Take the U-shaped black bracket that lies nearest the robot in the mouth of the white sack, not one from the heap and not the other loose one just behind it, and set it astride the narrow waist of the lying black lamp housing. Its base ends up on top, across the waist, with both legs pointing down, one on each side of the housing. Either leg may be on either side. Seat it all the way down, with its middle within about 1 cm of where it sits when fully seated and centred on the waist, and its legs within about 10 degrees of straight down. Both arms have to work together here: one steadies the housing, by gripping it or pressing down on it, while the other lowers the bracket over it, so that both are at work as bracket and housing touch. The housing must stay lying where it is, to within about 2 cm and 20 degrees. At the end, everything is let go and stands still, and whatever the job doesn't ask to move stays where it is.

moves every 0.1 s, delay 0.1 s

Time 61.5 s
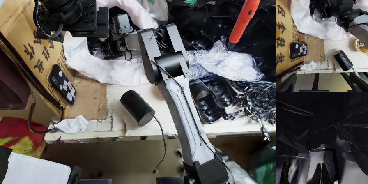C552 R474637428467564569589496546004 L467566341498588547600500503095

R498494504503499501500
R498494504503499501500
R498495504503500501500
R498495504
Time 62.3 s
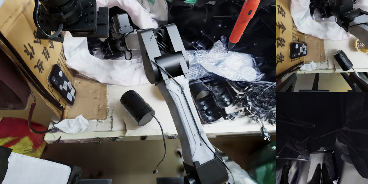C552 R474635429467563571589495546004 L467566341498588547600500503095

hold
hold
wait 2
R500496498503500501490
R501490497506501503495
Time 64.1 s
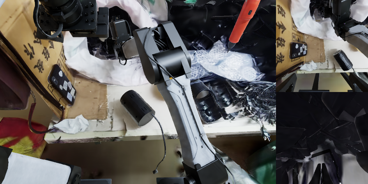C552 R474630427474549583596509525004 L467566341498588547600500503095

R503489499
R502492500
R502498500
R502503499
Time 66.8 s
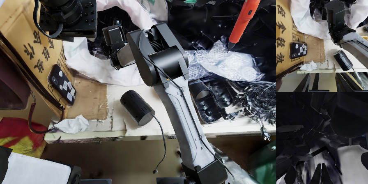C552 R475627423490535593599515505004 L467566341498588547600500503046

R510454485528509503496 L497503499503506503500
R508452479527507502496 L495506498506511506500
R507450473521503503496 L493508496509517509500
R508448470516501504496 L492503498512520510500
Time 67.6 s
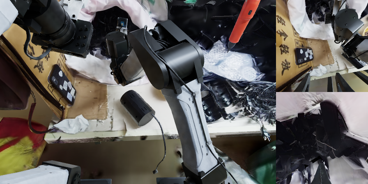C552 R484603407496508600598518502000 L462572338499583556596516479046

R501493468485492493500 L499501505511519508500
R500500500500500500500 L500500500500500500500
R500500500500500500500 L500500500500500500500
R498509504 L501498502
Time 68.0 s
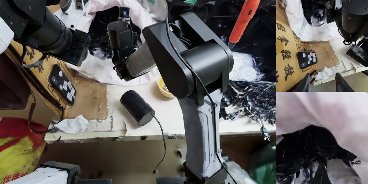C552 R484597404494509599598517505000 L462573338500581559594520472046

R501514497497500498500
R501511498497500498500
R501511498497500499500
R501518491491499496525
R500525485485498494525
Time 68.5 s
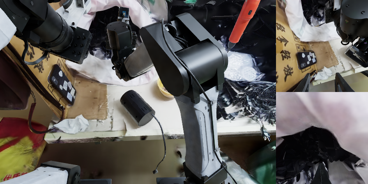C552 R484598404494511599599517504007 L462573338500581559594520472046

R500530480479496492517
R497527478477495492500
R495527480476494492500
R494531482475493492500
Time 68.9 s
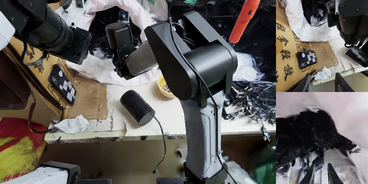C552 R486606399494531595600509503024 L462573338500581559594520472046

R494525488480494494500
R494519491482494495500
R495513494485495496500
R495511496486495497500
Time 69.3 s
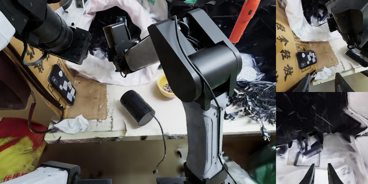C552 R484613396492549587600503507024 L462573338500581559594520472046

R496509496488496498500
R496512496488496498500
R498514497488496497500
R498515498488496497500
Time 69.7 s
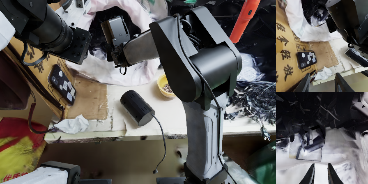C552 R483614395490557581599502511024 L462573338500581559594520472046

R499517499488496496500
R498518498490497497500
R499519497492498497500
R499517497494498498500
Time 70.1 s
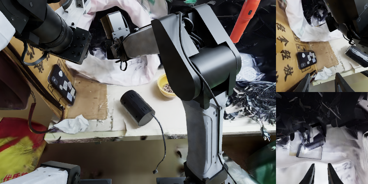C552 R483615395490562577599501512024 L462573338500581559594520472046

R498514499495498498500
R498512500496499499500
R498511501497499499500
R499509501
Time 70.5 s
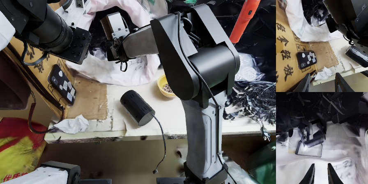C552 R483617394490565576599500513024 L462573338500581559594520472046

R499505501
hold
R499498501
hold
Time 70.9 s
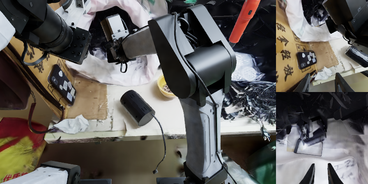C552 R483619394490566575599500513024 L462573338500581559594520472046

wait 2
R500501502
R500503505501501500500
R499505507502501501500
R499506509502502501500
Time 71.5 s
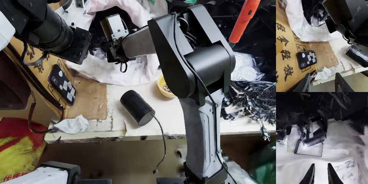C552 R483620395490566575599500513024 L462573338500581559594520472046

R499503509503502502500
R499501511504503502500
R499499512505503503500
R498499513505503503500
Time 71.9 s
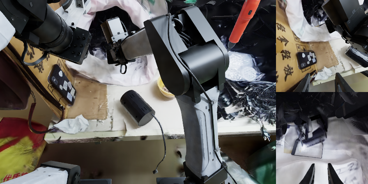C552 R482623397490566575599500513024 L462573338500581559594520472046

R499499512505504503500
R500499512504504503500
R500499512504504502500
R501499512504504502500
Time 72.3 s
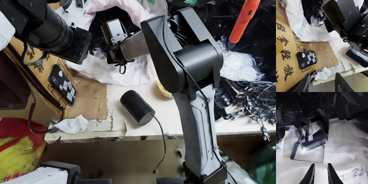C552 R481624399490564576599501512024 L462573338500581559594520472046

R501499512504504502500
R502500512503504502500
R502500512503504502500
R502499512503505502500
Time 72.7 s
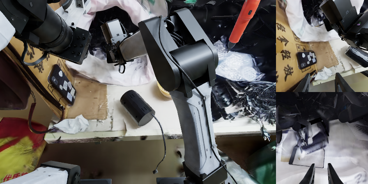C552 R481625402490564576599502511024 L462573338500581559594520472046

R501499512503504502500
R501499512502504502500
R501500512502504502500
R502501511501504502500
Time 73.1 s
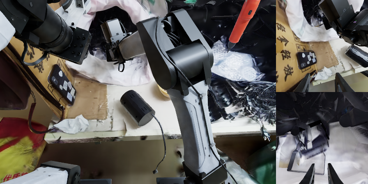C552 R480625405490563577599503510024 L462573338500581559594520472046

R502502510500504502500
R502503509500504501500
R503504509499504501500
R503505508499504501500
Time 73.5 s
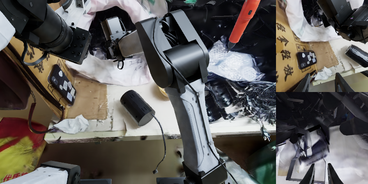C552 R480625408491562578600504509024 L462573338500581559594520472046

R503506506498503501500
R504506506498503501500
R503506507498503501500
R502507507498503502500
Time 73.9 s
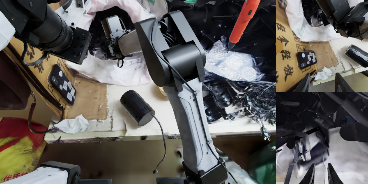C552 R480626411492562578600504507024 L462573338500581559594520472046

R501508507498503502500
R501508504498503501500
R501508504498503502500
R502507505498503502500
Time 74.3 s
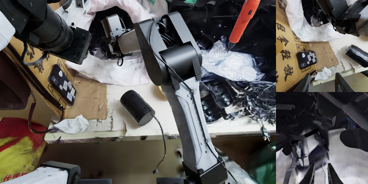C552 R480627413492563577600505505024 L462573338500581559594520472046

R502508507498503502500
R503509507498503502500
R502510506498503502500
R502511505498503502500
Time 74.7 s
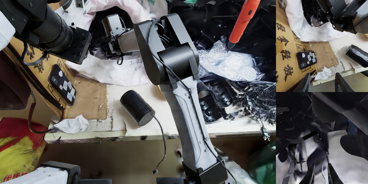C552 R481629416493563577600506503024 L462573338500581559594520472046

R501510505498503502500
R502509505498503502500
R502507503498503502500
R502505501499502502500
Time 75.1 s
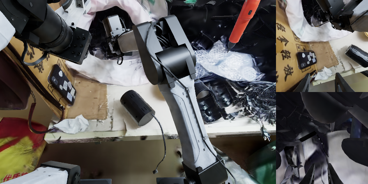C552 R481630418494564577600507502024 L462573338500581559594520472046

R501504499
R500504499
R500504499
R501504499
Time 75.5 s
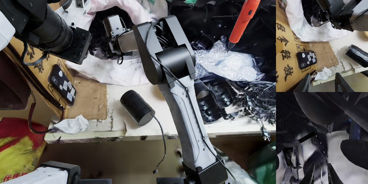C552 R481631418494564577600508501024 L462573338500581559594520472046

R500504499
R501504499
R501504499
R501504499
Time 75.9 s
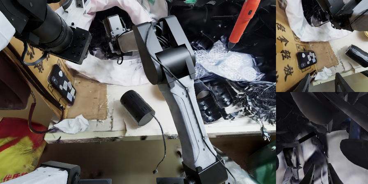C552 R481631418494564576600509500024 L462573338500581559594520472046

R501503499
R501503499
R501502499
hold
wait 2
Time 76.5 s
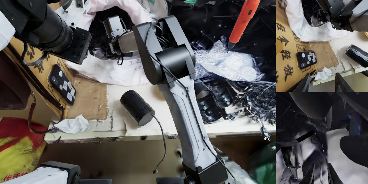C552 R481632418494565576600509500024 L462573338500581559594520472046

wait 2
R499502501498498499500
R499504501496496498500
R499506502494494498500
R499505503493493497500
R498503503493492497500
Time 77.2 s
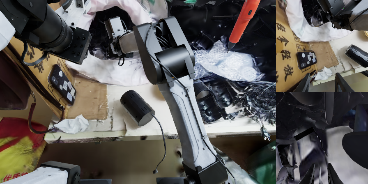C552 R482635418492568573600508503024 L462573338500581559594520472046

R497502502492492497500
R496504500492491496500
R496505499491491496500
R498504497493493497500
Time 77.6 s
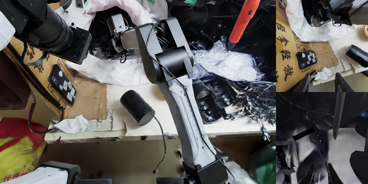C552 R481636419489572568599507509024 L462573338500581559594520472046

R498502497495495497500
R499500497497497498500
R498497499499498498500
R498496500
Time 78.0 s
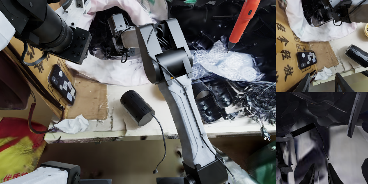C552 R481637419488575565599506511024 L462573338500581559594520472046

R498496500
R498497500
R499498500
hold
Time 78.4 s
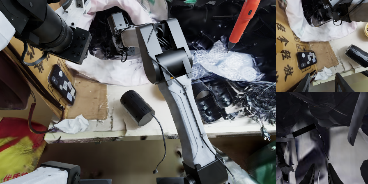C552 R481637419488575565599505512024 L462573338500581559594520472046

hold
hold
hold
R498499500500500501495
R497499500500500501495
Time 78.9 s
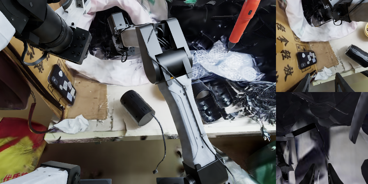C552 R481637419488575565599505512022 L462573338500581559594520472046

R497499500500500501494
R499500500500500500494
R500501499500500500494
R500501499500500500494
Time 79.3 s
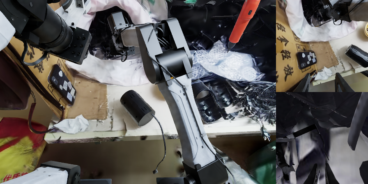C552 R481636419488575565599505512013 L462573338500581559594520472046

R500501499500500500495
R500501499500500500495
R500501499500500500495
R500501499500500500495
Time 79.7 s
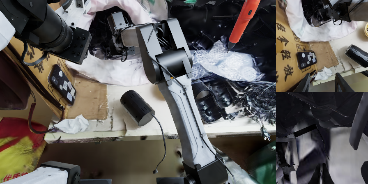C552 R481636419488575565599505512004 L462573338500581559594520472046

hold
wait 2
R500498500502501501497
R500495500504502501497
R501492500506502501497
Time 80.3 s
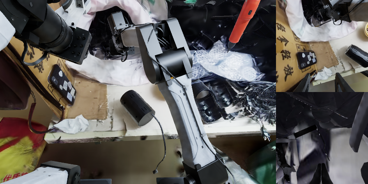C552 R481636420487574566599506512003 L462573338500581559594520472046

R502493498504502500497
R501491498505503500497
R502489498507504500497
R502487497508505500497
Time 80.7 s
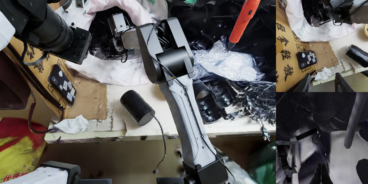C552 R481635420487570570599507512003 L462573338500581559594520472046

R502486497507505500497
R501485499507505500497
R501484500508504500497
R500481501509504499497
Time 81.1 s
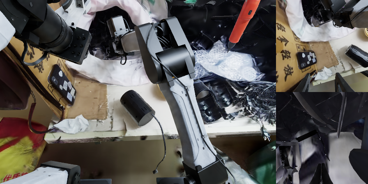C552 R481633420489565575599505509003 L462573338500581559594520472046

R500482501508504499497
R500482504507502498497
R500481506507500496497
R500480508507498495497
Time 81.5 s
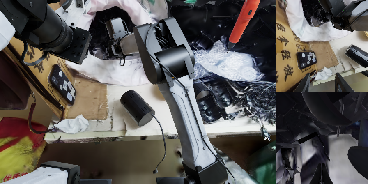C552 R481633420491562578600503509003 L462573338500581559594520472046

R500480509508498495497
R500478511511498495497
R501477512515498496497
R501477512517498496497
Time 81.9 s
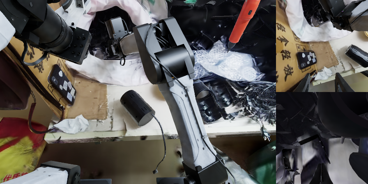C552 R480631422491558581599498513003 L462573338500581559594520472046

R503476511519499497497
R505475510521499497497
R506477508517500497497
R506480506512501497497
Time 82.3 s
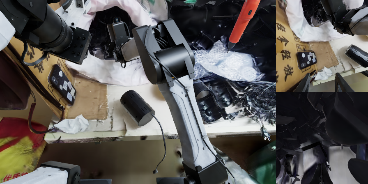C552 R480628423488545589599496516003 L462573338500581559594520472046

R505483504507502497497
R505485504505502498497
R505486503505502499497
R505487503504502500497
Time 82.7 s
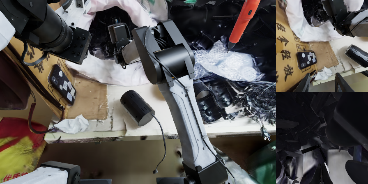C552 R480627424489542590598493516003 L462573338500581559594520472046

R503488503504502500497
R502489502
R501489502
R500491501
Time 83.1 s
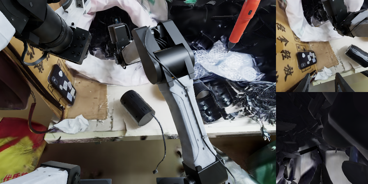C552 R481626424491540591599491514003 L462573338500581559594520472046

R499492501
R499492501
R499493501
R499494500
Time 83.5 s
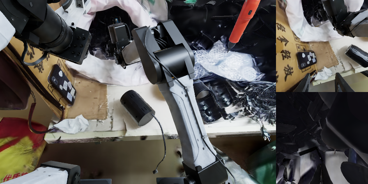C552 R481626424491540591599491514003 L462573338500581559594520472046

R499494500
R499495500
R500497500
hold
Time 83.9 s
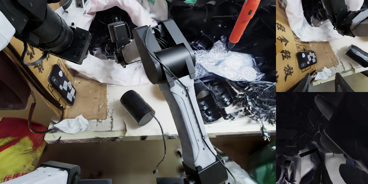C552 R481624425490539592599492514003 L462573338500581559594520472046

R500502500
R499502500
R499502500
R500502500
hold
R500502500
R499502500
R499502500
R500499499503500501497
R502496498506501502497
R503494497509502503497
